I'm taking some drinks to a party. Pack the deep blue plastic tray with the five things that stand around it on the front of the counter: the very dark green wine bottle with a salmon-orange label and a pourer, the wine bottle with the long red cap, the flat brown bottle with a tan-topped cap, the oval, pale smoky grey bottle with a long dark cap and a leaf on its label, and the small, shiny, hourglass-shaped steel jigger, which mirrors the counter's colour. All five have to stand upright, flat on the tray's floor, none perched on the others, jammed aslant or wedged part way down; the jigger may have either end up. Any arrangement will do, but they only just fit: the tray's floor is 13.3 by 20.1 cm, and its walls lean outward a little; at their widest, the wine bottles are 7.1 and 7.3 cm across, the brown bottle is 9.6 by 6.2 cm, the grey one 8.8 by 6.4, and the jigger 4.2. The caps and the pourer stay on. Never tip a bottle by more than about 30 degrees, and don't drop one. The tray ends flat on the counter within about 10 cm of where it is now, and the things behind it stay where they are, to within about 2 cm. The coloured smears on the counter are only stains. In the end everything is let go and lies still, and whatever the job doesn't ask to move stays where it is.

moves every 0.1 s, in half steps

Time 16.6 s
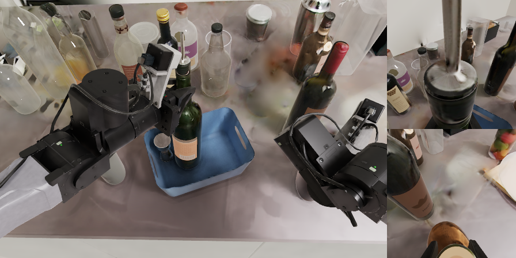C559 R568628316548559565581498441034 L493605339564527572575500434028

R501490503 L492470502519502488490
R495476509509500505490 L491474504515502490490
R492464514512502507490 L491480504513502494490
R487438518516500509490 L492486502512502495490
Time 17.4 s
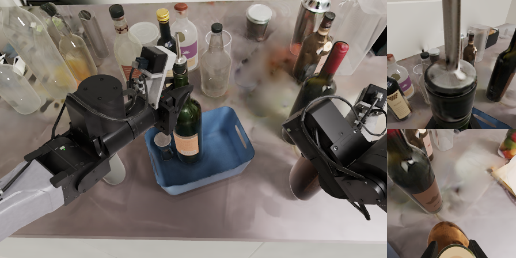C559 R564619317538564566586502449034 L492605340564520574575500434029

R474316524529456498490 L497498498505502499520
R466322519527440497490 L497500498504502500517
R457328519529430498490 L495552497487502514500
R445340519529424498490 L492596498474502524500
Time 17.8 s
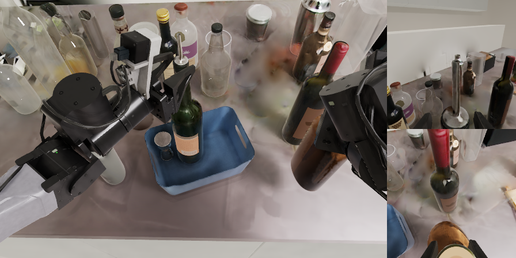C559 R559603317518565574597499477034 L492590340566499575575502434047

R431348522531418502490 L489610491468502528500
R416356525531414506490 L475602471468502528500
R404356525534410513490 L461594452468504528500
R393358525535406516490 L435590432465502528511
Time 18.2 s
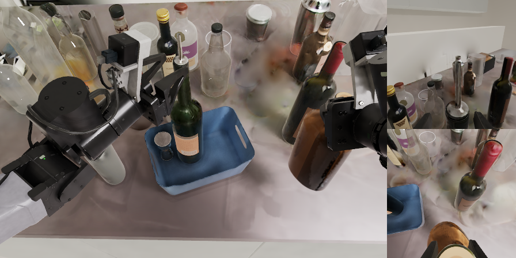C559 R552596317491568572599497515034 L487587336565497576576502435049

R381364530536404518490 L420594423461502531511
R371376531536402518490 L397622422449496540513
R365382530535400523490 L382650424438494547507
R361386523536398526490 L371684432425488553500
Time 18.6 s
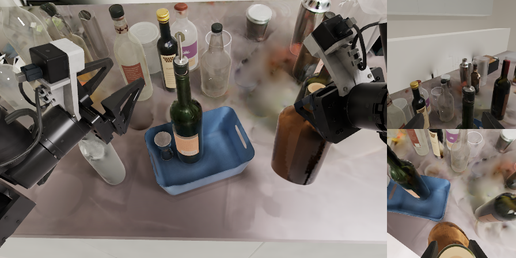C559 R540594319463572558584500553034 L468580324560498580580504440063

R359386520535398527490 L368710432415484555500
R355390515536400530490 L376724435408484551500
R355396510535402532490 L382722433407484545500
R365406505532412533490 L399710439412490536500
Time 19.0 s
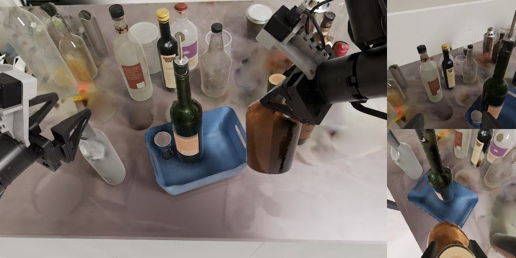C559 R525593323442572537558504582034 L444594319542523588589508455063

R374414498529420533490 L417694440417496528500
R386418489525434536490 L449674449427504518500
R398420484523444536490 L473660459434508510500
R415418483521458535490 L499642469441512502500
